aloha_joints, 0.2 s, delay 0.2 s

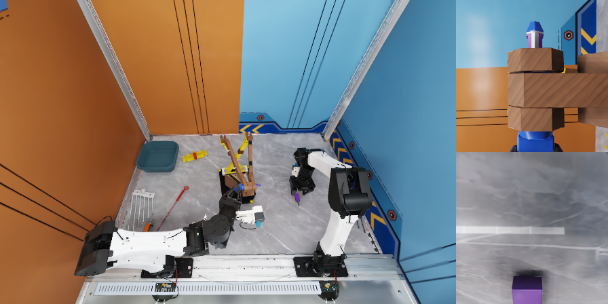R joints 3 111 78 -66 -1 4, 310 -286 31, -18 1 -98, -1 -100 -1, 53. L joints -80 64 36 27 -60 90, 198 27 282, 94 -34 -2, -1 3 -100, 22. Camera -129 51 876, 64 1 -76, 0 -100 -1
[-1.398, 1.110, 0.624, 0.467, -1.053, 1.563, 0.23, 0.049, 1.935, 1.362, -1.152, -0.015, 0.061, 0.56]

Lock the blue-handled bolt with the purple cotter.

[-1.398, 1.110, 0.624, 0.467, -1.053, 1.563, 0.00, 0.053, 1.953, 1.318, -1.080, -0.011, 0.057, 0.56]
